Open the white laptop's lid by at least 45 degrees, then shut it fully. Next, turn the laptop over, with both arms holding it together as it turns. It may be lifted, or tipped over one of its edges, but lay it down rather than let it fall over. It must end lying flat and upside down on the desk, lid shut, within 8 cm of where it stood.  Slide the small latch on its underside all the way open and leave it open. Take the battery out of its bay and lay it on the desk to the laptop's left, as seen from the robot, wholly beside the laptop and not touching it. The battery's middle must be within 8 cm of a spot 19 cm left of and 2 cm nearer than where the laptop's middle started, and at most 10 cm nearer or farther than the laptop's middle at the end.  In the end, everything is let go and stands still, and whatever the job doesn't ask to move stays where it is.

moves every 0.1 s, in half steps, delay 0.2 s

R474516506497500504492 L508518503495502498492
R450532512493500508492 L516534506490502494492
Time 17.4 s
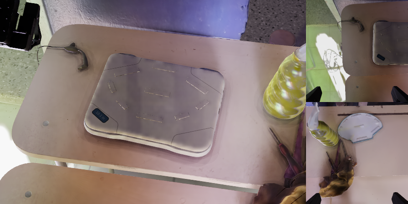C553 R596610334509587549598500481095 L450611364510587548597502477095

R431546517490500511495 L522550509485504492495
R450528512495504509500 L522544509488504493500
R454526515497508508491 L527542511489504490490
R449528518497508508491 L530544512488504488490
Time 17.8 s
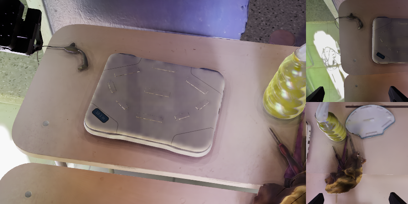C553 R586617336502590543599504485087 L451616365511590542597499476087

R432540521496506511495 L535550512485504487495
R453530518497506508500 L527542511488502488500
R457530520497508508492 L528542509488502488491
R449530524497508508492 L528544509487502486491
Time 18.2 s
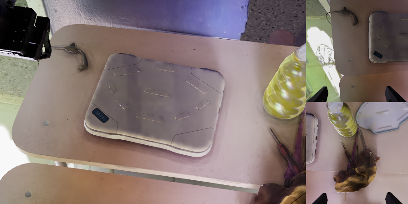C553 R578622337499592539599508485078 L454622366514592537597495474078

R432544525494506510495 L535552508484504485495
R448536522495506509500 L530544508485504487500
R451534523495508509491 L530542508488504488490
R448534525496508511492 L532542507487504486490
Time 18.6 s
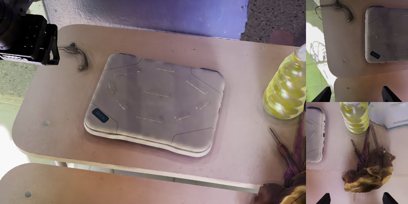C553 R569628339495594535598511485070 L456629368518593531596490473069

R430544524493506512500 L534552506484504485495
R448536520494506510500 L529544504485502487500
R446536521494506511491 L530544503485502487491
R440536522495506513491 L533544504485504487491
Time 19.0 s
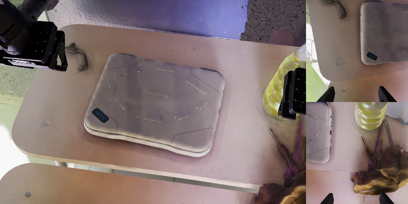C553 R560634341491595531598514483062 L460635369522594525595485472060

R424546522493502514495 L536552505482504486495
R440538519493502512500 L529546502483504488500
R440536519493504512491 L529544500483502488491
R435536522493504514491 L529542500483502488491
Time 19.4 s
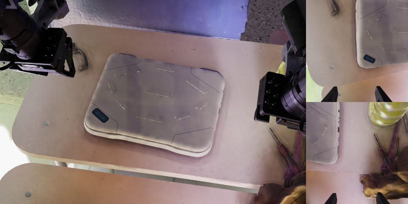C553 R549641344487596526597518482054 L463643371526595517594479472052

R422544521492502515500 L533550500482504486494
R438536518493502512500 L527542496483504488500
R447544523493504514492 L526550494482504486491
R451548527492504515492 L529554495482504486491
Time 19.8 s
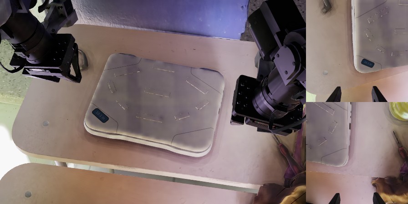C553 R540647347482596521596522481045 L466649373530595511592474472042

R446558530490502516495 L531562494480504485495
R457544522493500512500 L525548493483504488500
R468538522494500511491 L521536492486504489491
R482530522496500511492 L520528491488504488491
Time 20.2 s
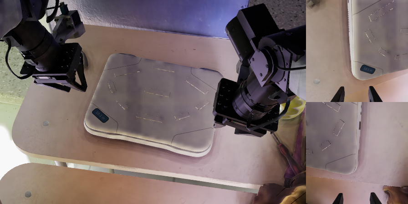C553 R535655350478596517594525478037 L468656373533594505591469473034

R484536523496500511500 L519530489486504489495
R488536521495500509500 L516532488485504492500
R493530519497500508500 L516528486487504491500
R494524516496500506500 L513522485489504492500
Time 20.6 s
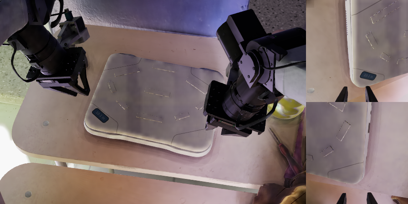C553 R532660353474596515593528478029 L469660374536593501590466474025

R495522513496498506500 L515518484489504492500
R496522511496498506500 L512518483488504493500
R496520511498498505500 L512520483488504493500
R495518513 L512520483488504493500
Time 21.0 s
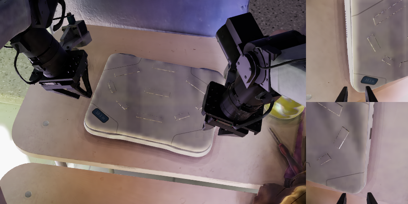C553 R531664355472595513592530476029 L470663375537593500589464474025

R495516509 L510516484490504494500
R497514504 L510512484490504494500
R499508503 L509510482490504494500
R498506501 L509508482490502494500
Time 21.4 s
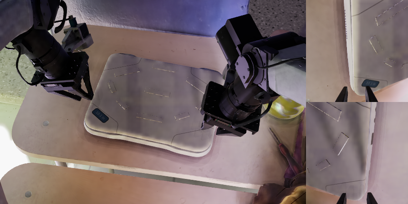C553 R531665356471595513592531476029 L470664375538593498589463473025

R500506500 L509508482490502494500
R500506500 L509506482491502495500
R500506500 L508506483491502495500
R500506500 L504504485492502497500
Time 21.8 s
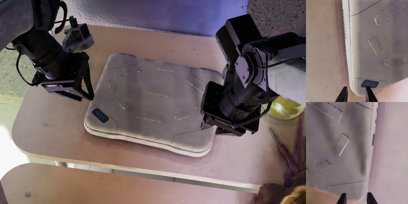C553 R530665356471595514592532477029 L471665375539592497589462473025

L503502488
L500502491
L500500496
hold
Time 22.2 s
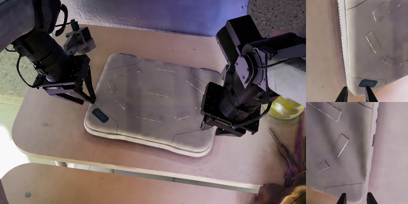C553 R530666357470595513592532477029 L472665373540591494588460474025

hold
hold
hold
hold
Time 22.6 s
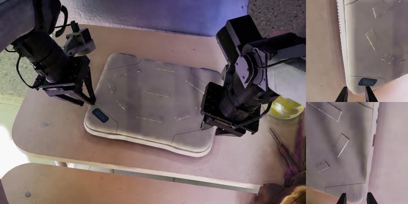C553 R530666357470595513592532477029 L472666372541591493588459474025

R500508500 L503510501
R500514500498500501500 L504518498
R499518503 L504524498
R499516503 L503524501
R499512503 L503518507
R498512501 L502516510506498499500
R498514501 L502518510504498500500
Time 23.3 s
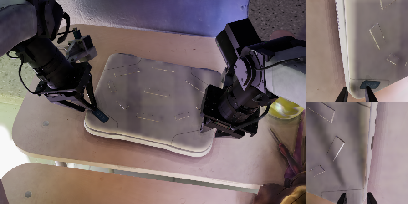C553 R530668357470595512592532477029 L472669371540591491587459474025

R498512501 L502514510
R496510502 L504510509
R494512501 L506512508
R496512500 L506512508
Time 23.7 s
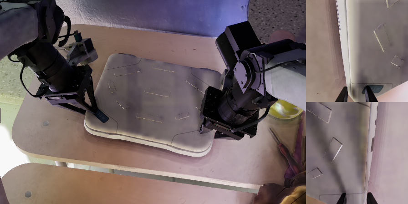C553 R530670357469594512592533477029 L472670371540591492587459474025

R496512497 L505512506
R499512498 L505512506
R500512496 L505512506
R500512496 L505512506
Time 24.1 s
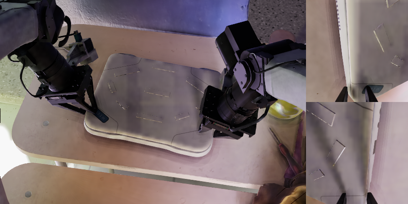C553 R530670358469594513591534477029 L472670371540591492587459474025

R500512496 L505512506
R502512495 L505512506
R503512496 L505512506
R502510495 L505512506
R502510495 L505512506
R490508498497498499500 L517510503504498498500
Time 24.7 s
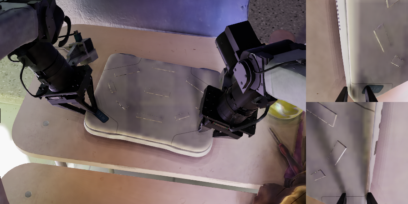C553 R530670358468594513591534477029 L472670371540591492587459474025

R479504503499498503500 L528508498502498495500
R471500505503496505500 L537504494500500491500
R463494511504494509500 L544502490499502487500
R453490513506492513500 L549498486497504484500
R444484517509490515500 L560496481494504478500
R434478520512488521500 L570490476492506473500
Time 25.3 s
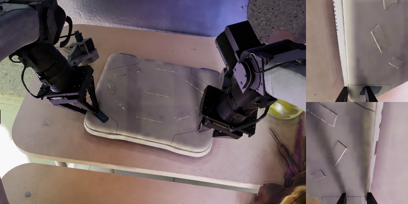C553 R530670358468594513591534477029 L473670371541591493587459474025

R422472523515486526500 L581486471489508468500
R419454529517486527500 L583470474493508466500
R416434533523486529500 L585454478494508463500
R417426535523486529500 L585446478494508463500
R419418534523486531500 L585438478496508464500
R419408534523486531500 L585428480496508464500
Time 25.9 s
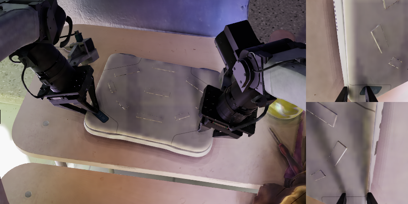C553 R530670358469594513591533477029 L473670371541591493588459475026

R418398536524486533500 L585418482496508464500
R418392536526486532500 L584410487500508462500
R419388538527486534500 L580410491500506462500
R419390540527486534500 L581412493502506462500
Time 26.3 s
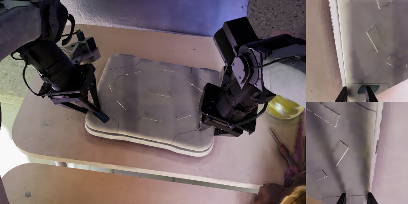C553 R530668358470595512592532477029 L474668370540591491588459475026

R418388543529486533500 L582410495504508461500
R438408533524490527500 L564422501503506459509
R457430527517492518500 L547434507501504455509
R480452514511496510500 L524460504498502454521
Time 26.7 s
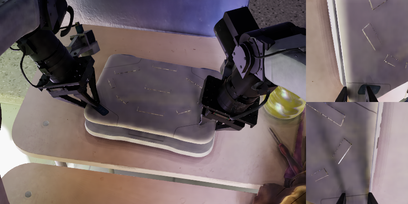C553 R530663358471595511592531476030 L474663370540591489588458476028

R504470500505498502500 L499484503496500458516
R508474498 L492494502496500469509
R511476471519498498504 L486512489496500469516
R510480442535496495500 L491524471496502464516
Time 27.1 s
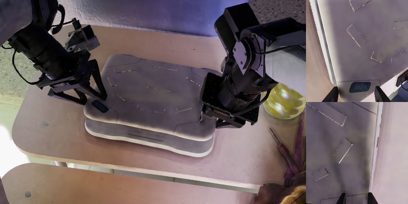C553 R530662358471595511592531476030 L475660370554583487580444477050

R514476423550498490509 L500518467496502458515
R508462432561498489506 L503504479498502454507
R503456459571502491509 L526488490500504453500
R504458476574506492506 L542478487496504453500
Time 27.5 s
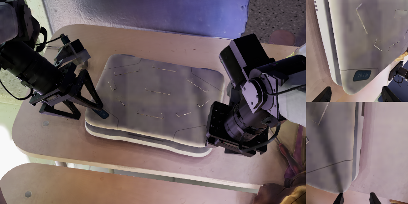C553 R533666342475595520595528484039 L473665365568571483568430481072

R504458494565496487500 L544466486491502453500
R502454508554486483500 L540456486489500452500
R500452524542484482500 L539438493487490458500
R500460520536484483500 L540420497486480465500
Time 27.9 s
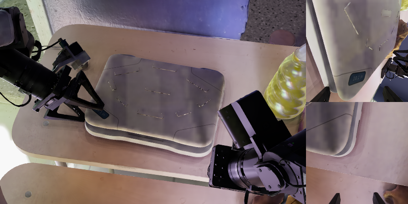C553 R534665334480588543597524496045 L475664365578560482556420480072

R501464513530484484500 L543404502486470471500
R499464507528482485500 L541388507488462470500
R498462510528482485500 L532386516491458480500
R498462510526482485500 L528382531492452479500
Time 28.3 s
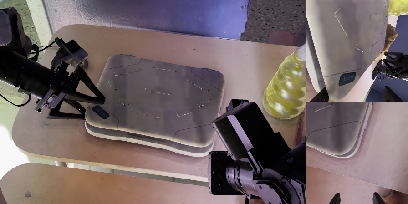C553 R534665334484586549599515506045 L477660365583554484552416487073

R498464510526482485500 L527378538494450478500
R497464508526482485500 L526378545499450478500
R497464508526482485500 L526384552501454478500
R496464511524482486500 L527388558502458477500
